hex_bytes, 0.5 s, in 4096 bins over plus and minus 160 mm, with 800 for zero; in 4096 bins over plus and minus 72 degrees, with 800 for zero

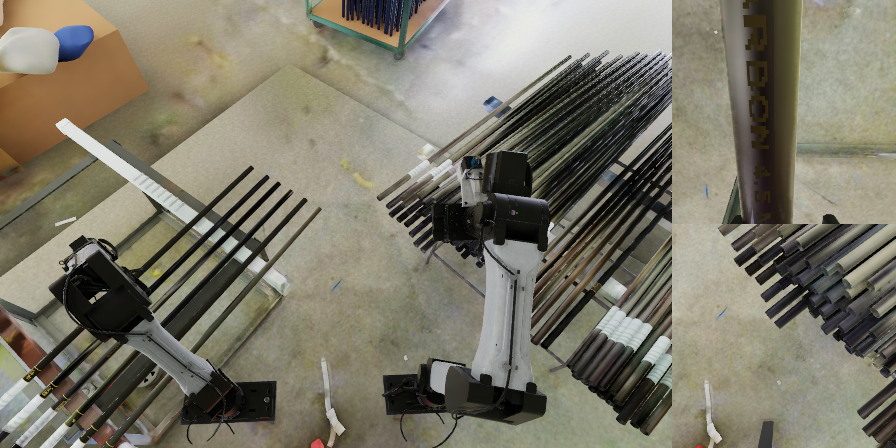R 239 656 384, -1 87 48, 100 -1 3, 95. L -536 986 346, 1 100 -2, -81 2 59, 37. Camera 978, -1 86 50, 100 1 0

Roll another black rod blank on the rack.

8008008008008008000007FE7A076C80B7F880096B
